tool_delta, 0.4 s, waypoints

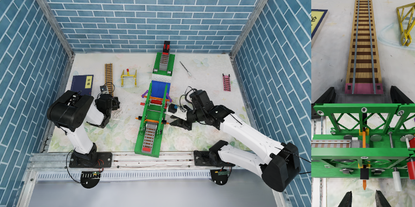R 100 743 327, -72 69 11, 16 1 99, 32. L -259 868 519, -13 53 83, 99 0 16, 76. Camera 890, 2 87 49, 100 -2 0

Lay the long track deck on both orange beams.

R500500500500500500501 L502502510499500501501
